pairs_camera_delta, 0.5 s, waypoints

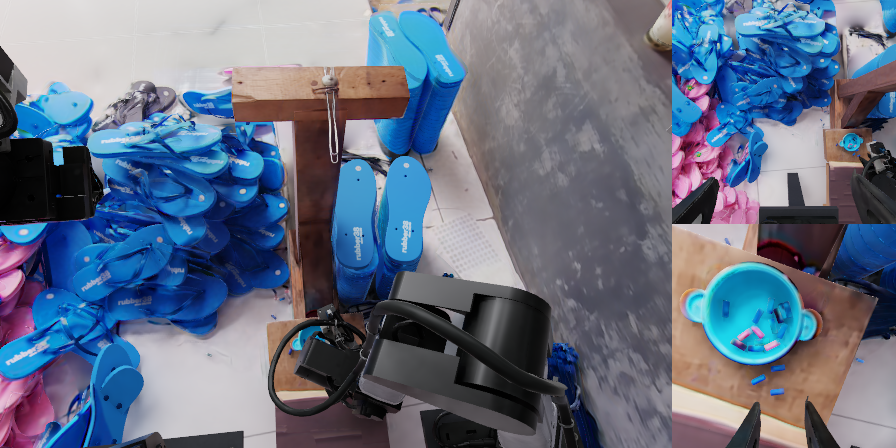R 13 257 776, -16 17 97, 90 -37 21, 29. L -287 -31 419, -9 2 100, 99 -8 9, 92. Camera 951, 5 -46 -88

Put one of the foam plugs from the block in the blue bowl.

R: position x=-4 y=+19 z=+23 rotation rx=+0.2 ry=-1.3 rz=+0.0 grip=-1
